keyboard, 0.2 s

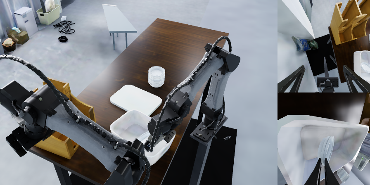R 61 848 701, -37 89 25, -73 -45 52, 10. L -309 611 498, -38 87 32, 63 -1 78, 93. Camera 939, 0 65 76, 100 0 0

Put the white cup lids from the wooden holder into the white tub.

R> x4
